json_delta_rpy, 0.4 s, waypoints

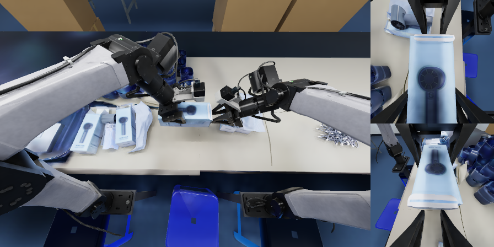R 284 -91 166, -1 86 -51, 100 0 -2, 32. L 287 20 189, -1 -50 -87, -100 0 1, 70. Camera 51 7 555, 46 1 -89, 1 -100 -1

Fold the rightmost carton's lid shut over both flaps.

{"right": {"position": {"x": 3.5, "y": 6.1, "z": 11.7}, "rotation": {"roll": 0.5, "pitch": -0.6, "yaw": -0.6}}, "left": {"position": {"x": 0.4, "y": 0.5, "z": -0.3}, "rotation": {"roll": 0.2, "pitch": -0.1, "yaw": 0.1}, "grip": 0.73}}
